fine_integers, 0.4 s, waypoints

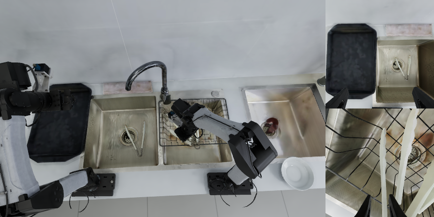R 203 -108 33, -17 12 -98, 61 -77 -19, 28. L 279 363 312, 45 2 -89, 4 -100 0, 95. Camera 10 -13 885, 37 0 -93, -1 -100 -1
20309,-10844,3315,-28000,-9928,1755,2825,27948,36288,31242,-30461,-539,-7290,9460

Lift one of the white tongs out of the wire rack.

20104,-10602,-543,-27788,-9828,1793,2811,27944,36287,31242,-30462,-539,-7289,9460
